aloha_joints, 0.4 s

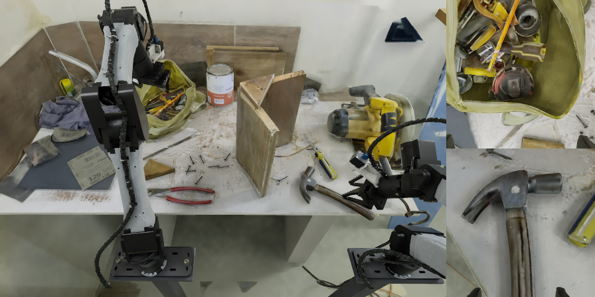R joints -5 48 23 -41 -36 -51, 182 -228 73, 38 56 -74, 81 -58 -3, 53. L joints 7 123 135 -85 5 21, 460 349 217, 29 -6 -95, -26 -96 -2, 86. Camera -215 119 724, 64 2 -77, 1 -100 -1
[0.118, 2.148, 2.349, -1.482, 0.092, 0.373, 0.92, -0.092, 0.833, 0.393, -0.718, -0.628, -0.893, 0.57]

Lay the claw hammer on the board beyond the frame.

[0.122, 2.189, 2.365, -1.508, 0.091, 0.379, 0.92, -0.087, 0.830, 0.379, -0.679, -0.666, -0.915, 0.56]
